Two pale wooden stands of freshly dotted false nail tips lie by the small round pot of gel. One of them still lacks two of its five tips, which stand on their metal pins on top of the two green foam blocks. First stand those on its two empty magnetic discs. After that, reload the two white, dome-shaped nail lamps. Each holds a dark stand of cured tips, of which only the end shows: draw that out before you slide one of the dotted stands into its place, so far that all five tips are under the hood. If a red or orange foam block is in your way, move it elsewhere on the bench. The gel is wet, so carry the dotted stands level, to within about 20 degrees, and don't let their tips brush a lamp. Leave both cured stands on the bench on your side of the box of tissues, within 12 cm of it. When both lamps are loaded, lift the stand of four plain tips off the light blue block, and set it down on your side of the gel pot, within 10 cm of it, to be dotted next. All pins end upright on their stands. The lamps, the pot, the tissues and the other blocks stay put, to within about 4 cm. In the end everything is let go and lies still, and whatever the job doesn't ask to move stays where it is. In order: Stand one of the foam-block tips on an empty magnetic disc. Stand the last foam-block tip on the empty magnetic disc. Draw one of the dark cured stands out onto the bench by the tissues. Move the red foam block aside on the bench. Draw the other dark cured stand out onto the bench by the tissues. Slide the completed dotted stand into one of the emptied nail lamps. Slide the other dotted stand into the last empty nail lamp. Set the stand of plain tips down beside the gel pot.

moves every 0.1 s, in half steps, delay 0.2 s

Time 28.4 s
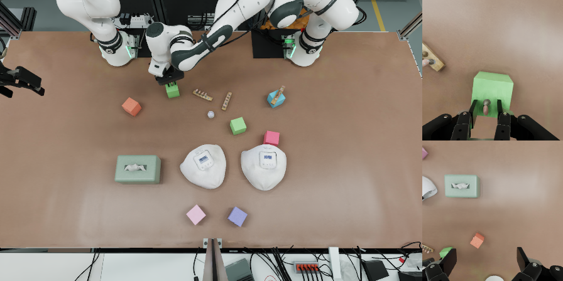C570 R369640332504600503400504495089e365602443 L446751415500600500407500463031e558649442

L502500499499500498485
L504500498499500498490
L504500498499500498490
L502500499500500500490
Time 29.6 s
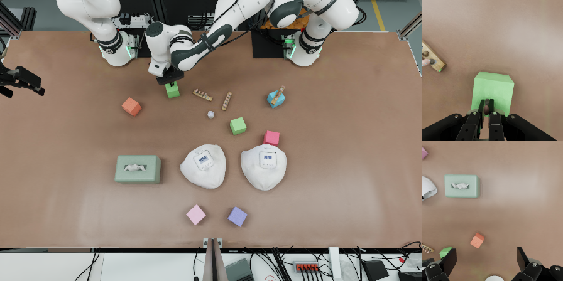C570 R369640332504600503400504495089e365602443 L446750415500600500408500461010e558648442

L608468492502452499490
L622480492502450499490
L623492496501450502490
L614500499501456502490
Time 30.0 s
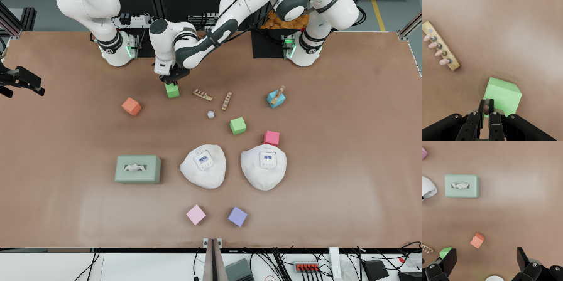C570 R369640332504600503400504495089e365602443 L453746413501600499417500445010e562640442

L598502504501462502490
L580510507501472502490
L560514508500480504490
L547518508500484504490
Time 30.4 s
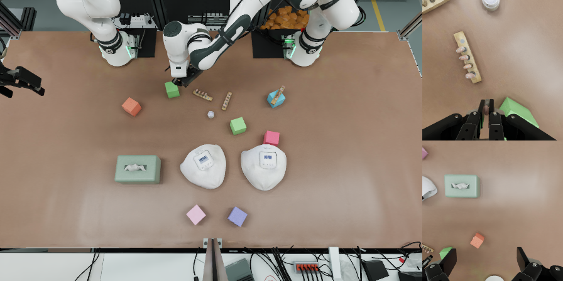C570 R369640332504600503400504495089e365602443 L466746411502600500431501427010e569630443

L539516507500488504490
L535514507502490504490
L530508505502492504490
L528506506502492504490
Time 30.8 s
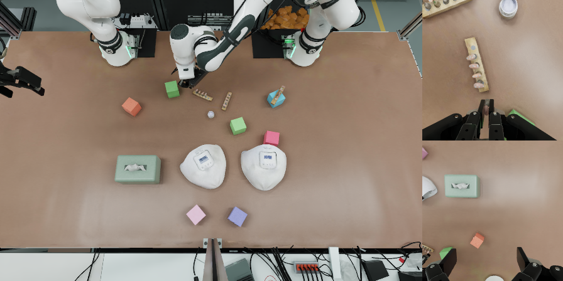C570 R369640332504600503400504495089e365602443 L471750411502600499437501422010e571627443

L527506504500492504490
L525504505500492504490
L523500506500494504490
L519494506
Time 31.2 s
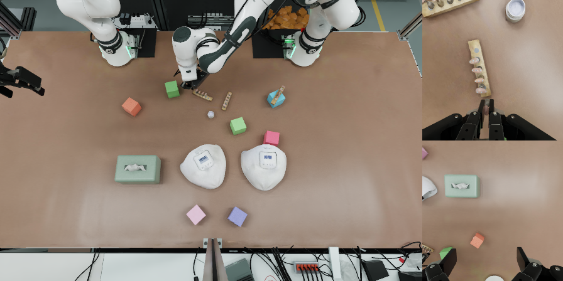C570 R369640332504600503400504495089e365602443 L473752411503600500441501420010e571627443

L517492507
L515490508
L515490508
L517492507
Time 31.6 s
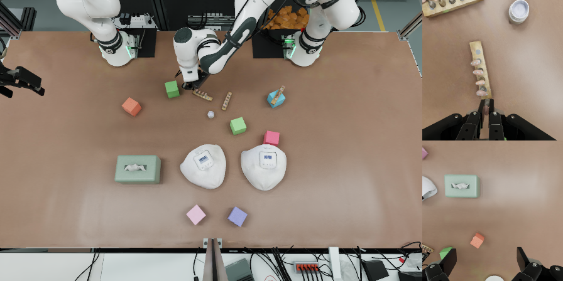C570 R369640332504600503400504495089e365602443 L474753411502600500442501419010e572627443

L516498505
L513502504
L505504502
L501506502
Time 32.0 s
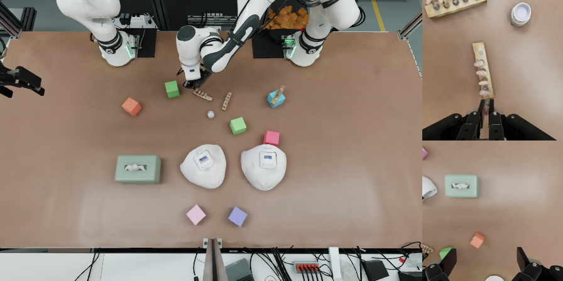C570 R369640332504600503400504495089e365602443 L476751411501600499443500418010e574625444

L496504500
L494502501
L493502499
L493502499
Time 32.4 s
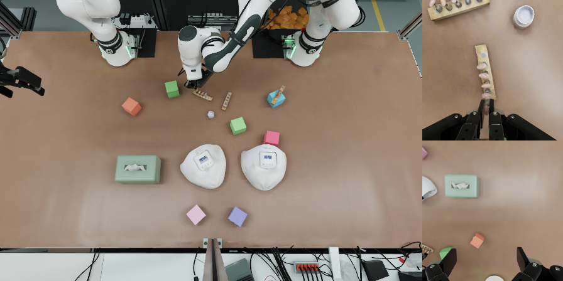C570 R369640332504600503400504495089e365602443 L477751411501600500443500418010e574624444

L493502499
L493502499
L493502499
L493502499
L494518501
L494532501500504500490
L496542500
L496546500
L496542500
L496534497
L496526496
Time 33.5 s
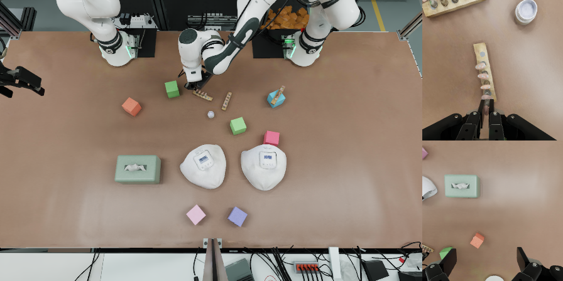C570 R369640332504600503400504495089e365602443 L476756412500600500442500419010e573626443

L496524496
L497528495
L497532495
L497532495
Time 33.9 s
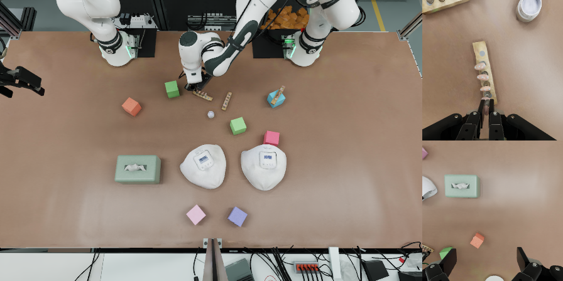C570 R369640332504600503400504495089e365602443 L476758412500600500442500419010e572627443

L497532495
L497532495
L498530496
L498530496
L500530496
L500530496
L500530496
L500530496
L500530496
L500530496
L500530496
L500530496
L500502496
L500476496
L504464494499516498490
L508454494499530498490
L517458494499542498490
L527464495500550496490
L533470494499554494490
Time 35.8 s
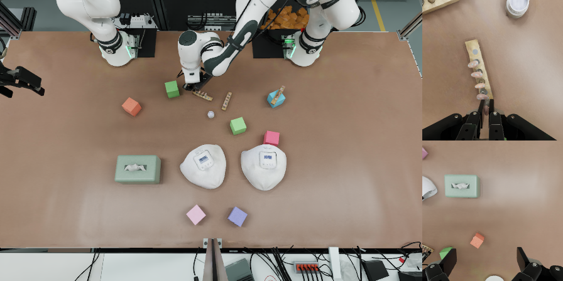C570 R369640332504600503400504495089e365602443 L474756411498600500435499424010e572627443

L538476494497554495490
L538478494497556495490
L540478495497556495490
L543478496496556493490
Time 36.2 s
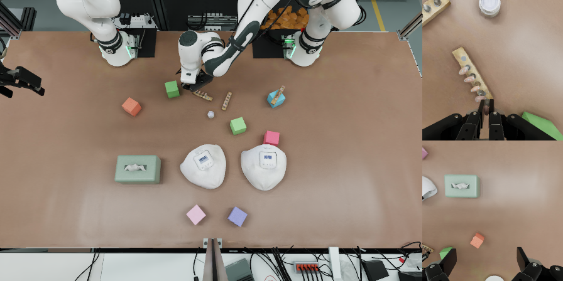C570 R369640332504600503400504495089e365602443 L475755410498600501417499444010e574626441

L543478496495556494490
L546478497495556494490
L544478498495556494490
L546478497496556496490
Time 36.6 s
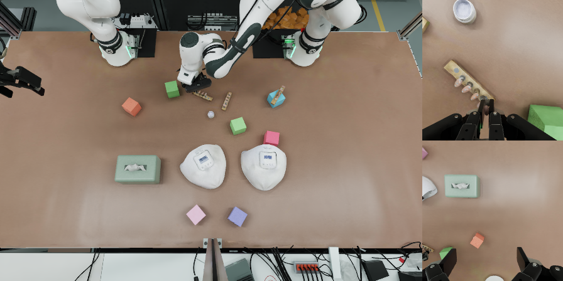C570 R369640332504600503400504495089e365602443 L476755409498600502405498469010e575626439

L545478495496556496490
L545478495496556496490
L545478495496558496490
L543478496494558496490
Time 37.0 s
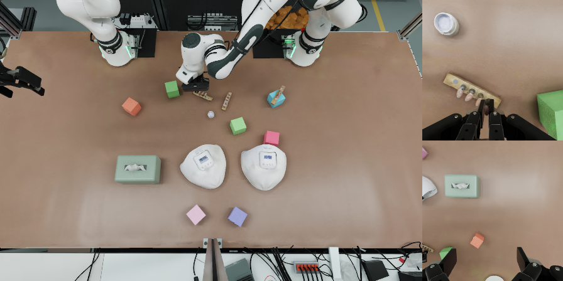C570 R369640332504600503400504495089e365602443 L479755408498600502400498497010e577625437

L543478496494558496490
L543478496494556496490
L540478495494556496490
L540480495494556496490
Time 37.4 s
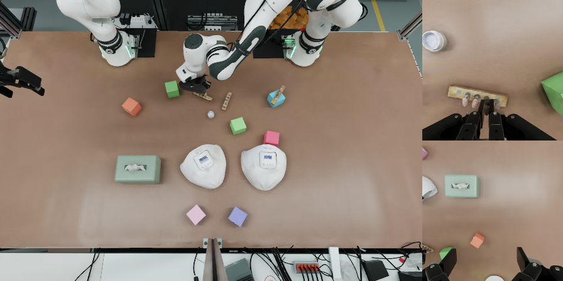C570 R369640332504600503400504495089e365602443 L481755407498600502403498526010e579625435

L540480495494556496490
L540480495494556496490
L540480495494556496490
L541480493494558496490
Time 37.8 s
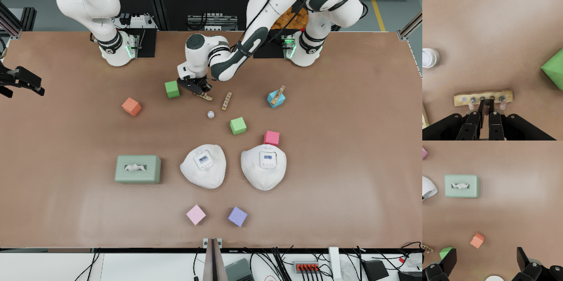C570 R369640332504600503400504495089e365602443 L483754407499600502415497552010e581624434

L541480493494558496490
L541480493494558496490
L542480494494556496490
L540480495492556497490
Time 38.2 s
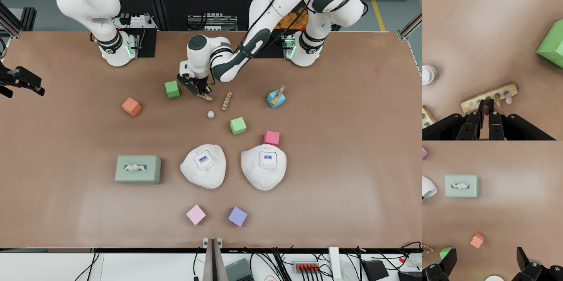C570 R369640332504600503400504495089e365602443 L485754406499600503433497574010e582624432

L540480495492556497490
L540480495492558497490
L539480494493558499490
L539482494493558499490
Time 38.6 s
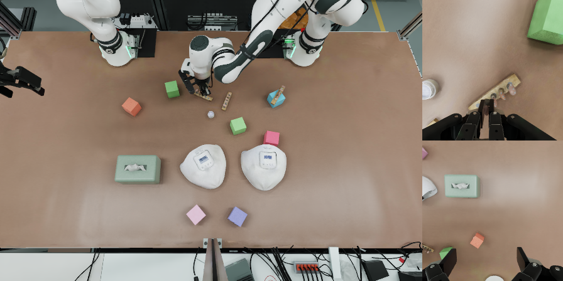C570 R369640332504600503400504495089e365602443 L487754405499600503456497590010e585623431

L539482494493556499490
L539482494492556497490
L538482494492556497490
L538482494492558497490
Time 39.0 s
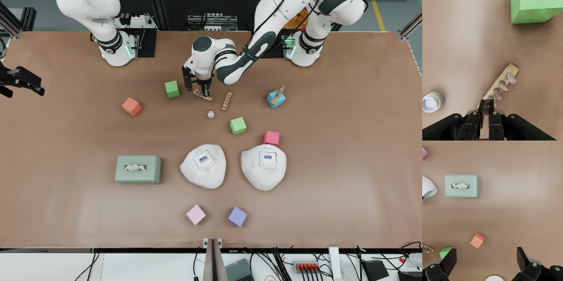C570 R369640332504600503400504495089e365602443 L490754404499600503484497599010e587623429

L538482494493558499490
L534484496493540499490
L530484496492524497490
L526484498492512497490
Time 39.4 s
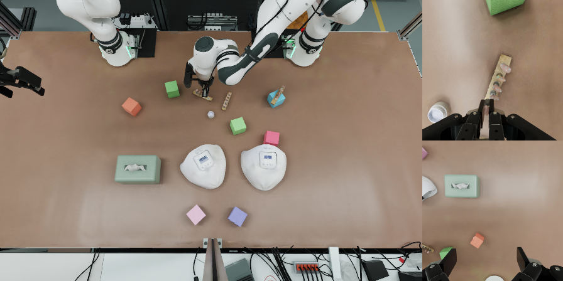C570 R369640332504600503400504495089e365602443 L492754403499600503511497599010e589623428

L522484500492506497490
L522482500492504497490
L524484499492504497490
L522484500494502496490
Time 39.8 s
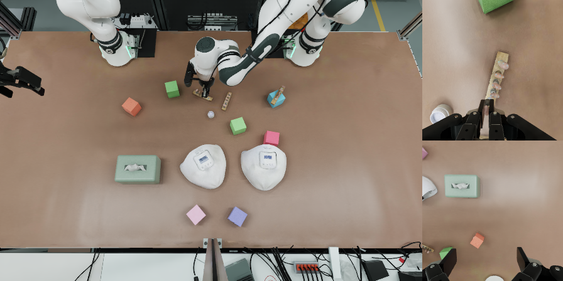C570 R369640332504600503400504495089e365602443 L492754403499600503517497598010e590622427

L518486500
L511492499
L504498500
hold
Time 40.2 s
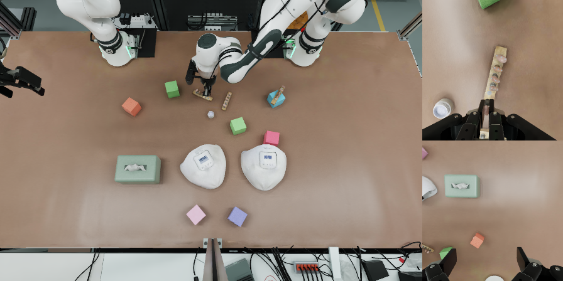C570 R369640332504600503400504495089e365602443 L495752403500600500520500598010e591620429

L497504499
L496504500
L496504500
L496504500
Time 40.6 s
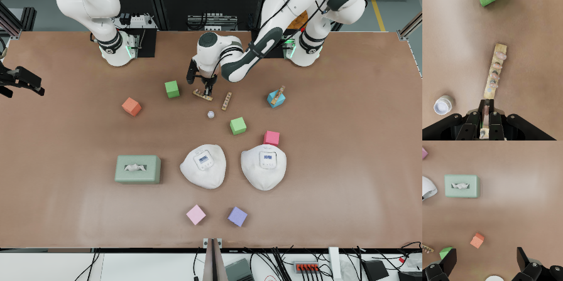C570 R369640332504600503400504495089e365602443 L496751403500600499519501598010e592619430

L496504500
L496504500
L496504500
L496504500
L496520500
L494532501
L494540501
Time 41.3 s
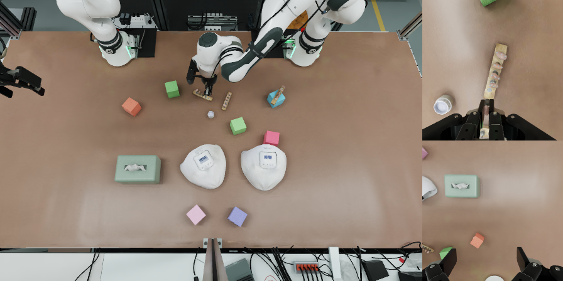C570 R369640332504600503400504495089e365602443 L496751403500600499519501598010e591619429

L491542500
L487538497
L486532494
L485526492
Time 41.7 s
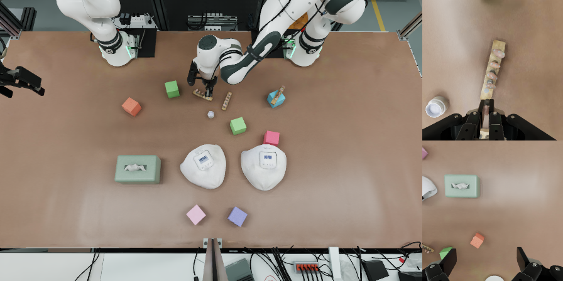C570 R369640332504600503400504495089e365602443 L497756404502600500519499598010e591621428

L483524493
L483524493
L484524495
L484520495
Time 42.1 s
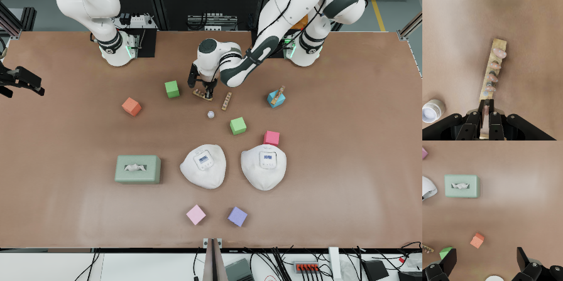C570 R369640332504600503400504495089e365602443 L497759403502600501519499598010e590623426

L486514494
L486510494
L485506492
L485506492
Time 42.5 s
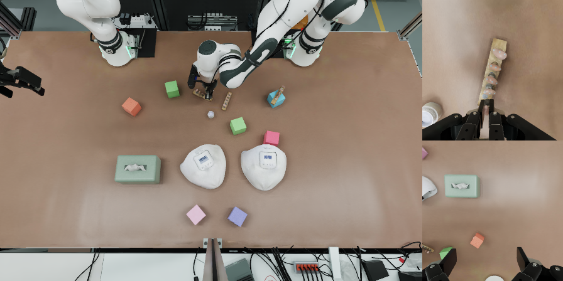C570 R369640332504600503400504495089e365602443 L497761404502600501519499598010e589624426

L486506494
L488506495
L492506497
L496502500
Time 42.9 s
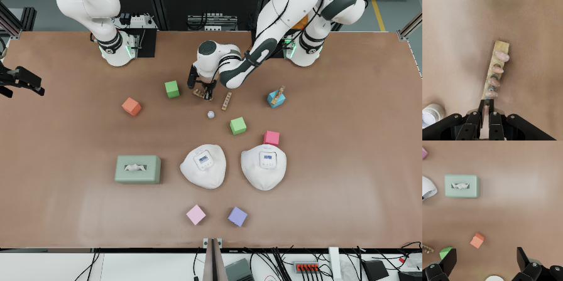C570 R369640332504600503400504495089e365602443 L496761403501600500519500598010e588624426

L497500499
hold
hold
hold
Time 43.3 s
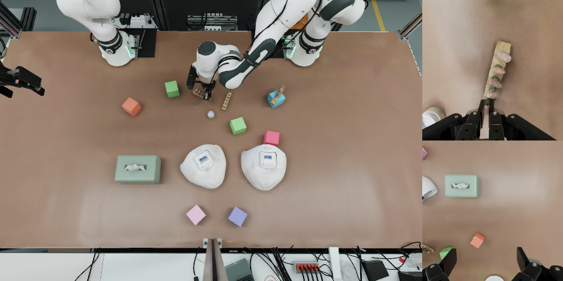C570 R369640332504600503400504495089e365602443 L495762403500600500519500598010e587625426

hold
L503500501500500500536
L503500501500500500536
L503500501500500500536
L503500501500500500524
L503500501500500500511
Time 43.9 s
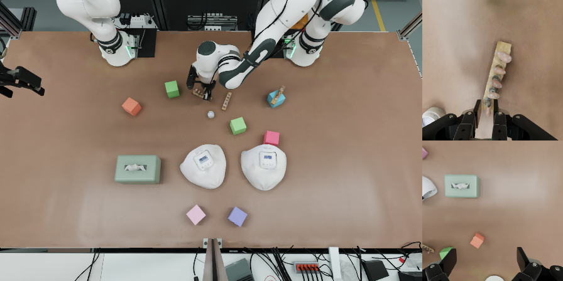C570 R369640332504600503400504495089e365602443 L495762403500600500519500598028e587625426

hold
hold
hold
hold
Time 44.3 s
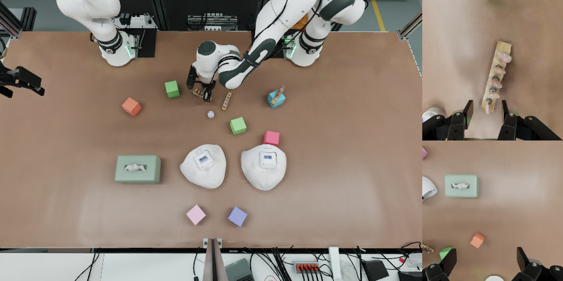C570 R369640332504600503400504495089e365602443 L495762403500600500519500598045e587625426

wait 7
R517518503496502504460 L502476499500500500540
R534538505491504509460 L502454499500500500540
R554558509487508509460 L504430498500498500540
R562572520482510509474 L507408496500498500529
R560572530481510507489 L517400498501496497517
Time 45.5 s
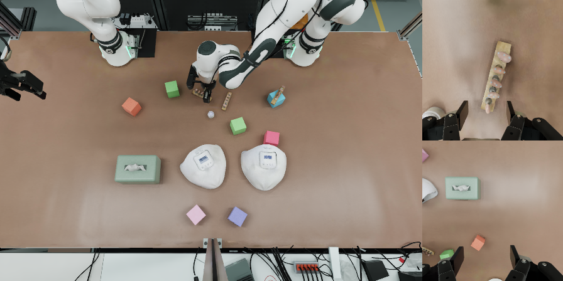C570 R371642331503600501400504495064e366601445 L494761403500600500519501598066e588624426

R555572537480510505500 L538414490503490496500
R551570539480510505500 L556434483502484495500
R550572537480510505500 L569454476502478495500
R531554531485506505500 L560470485502484495500
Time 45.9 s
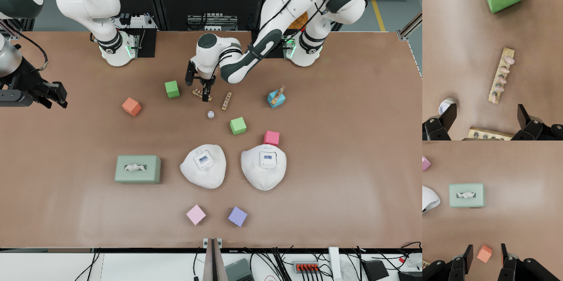C570 R383653331502600493400502499045e367599453 L494750400498600499513502599088e592620429

R534554528485506505500 L558474486503480496500
R537556524483506506500 L556476487503476496500
R547564521480508505500 L560474481503472496500
R535548520485506505500 L549476486501478497500
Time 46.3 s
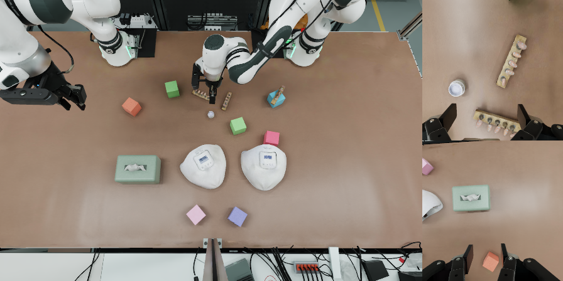C570 R390662333502599486400502502045e367598461 L501748395499600499504501600088e596616431

R537550524485506505500 L551476481501478497500
R538550521482506505500 L553476480502474499500
R547558519479506506500 L557474476500470500500
R534544519483504506500 L546476481500478500500
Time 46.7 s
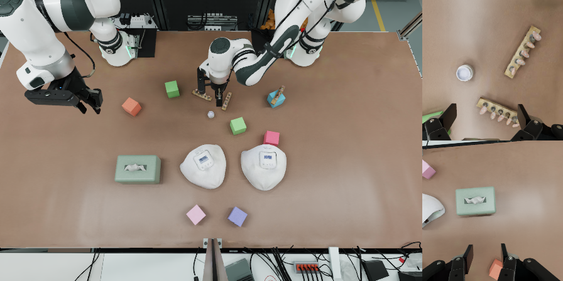C570 R398670335501598480400502504045e368598465 L507747392500600500492500600088e599614431

R538548521483502506500 L548476480500478500500
R539548519482502505500 L549476482500476500500
R547554517479502504500 L555476477500470500500
R533542517484502504500 L543476483500478500500
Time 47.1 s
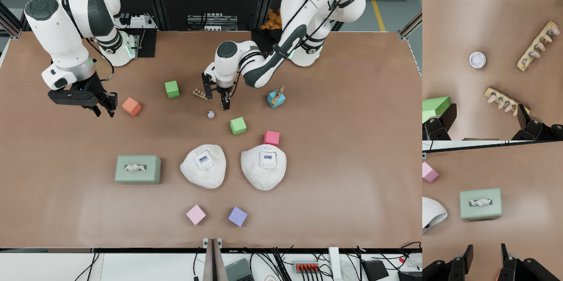C570 R406679336500596472400501505045e369598467 L513746387500600500480500598088e601612432

R538544517482502505500 L546476481498476501500
R540546513482502505500 L548476480498474501500
R551554512479500504500 L553476476500470500500
R539542511484500504500 L543478483500478500500
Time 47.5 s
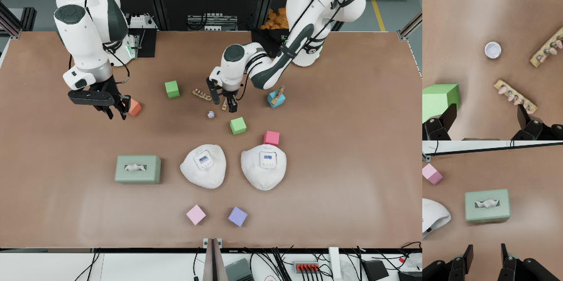C570 R414687337499594465400501505045e370598468 L519745383500600500468500595088e603611434

R542548508483498502500 L545478482500478500500
R547552501483498502500 L546478481500476500500
R557562498480496501500 L553478476500472500500
R543552496485498501500 L541480484500478500500
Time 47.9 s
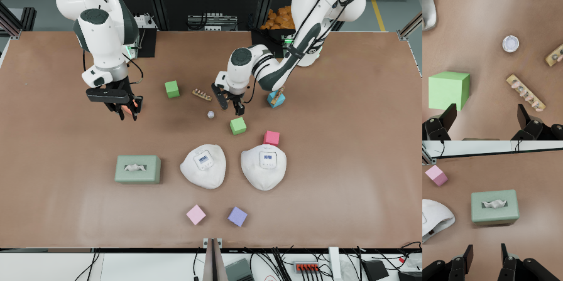C570 R421693339499591458400500504045e372598467 L526744379500600500457500590088e605610435

R545554495487494500500 L545480482498476501500
R547554492485494501500 L545480482499474503500
R559560493480492501500 L552478478501472502500
R547550496486494498500 L541478484501478502500
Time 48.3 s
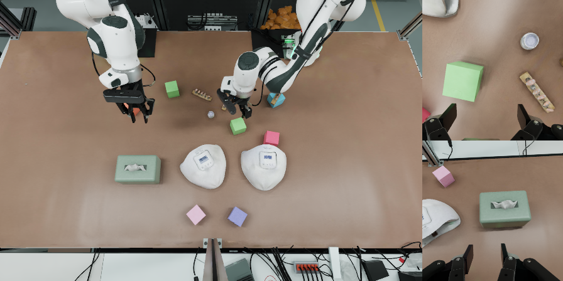C570 R429701339499587451400500502045e374598463 L532744374501600500446501584088e607609435

R552554496487490497500 L543478483500478500500
R555554493485486496500 L545480482500474500500
R566558489482484496500 L549480477500472500500
R555546490488488495500 L539482485501478502500
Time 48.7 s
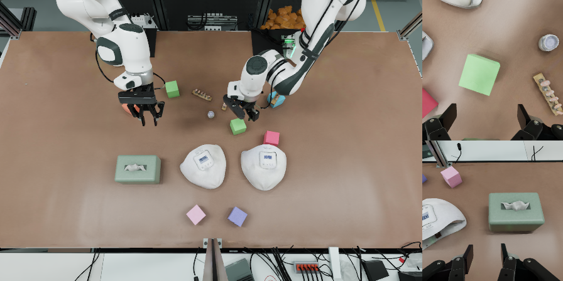C570 R437709339500583444400499497045e375599457 L538743370500600500437500577088e609608436

R563548486488486495500 L541482484501478502500
R571548480487480496500 L543482483501474502500
R580554480483476493500 L549482477500470500500
R566544485490482494500 L538480486498478501500
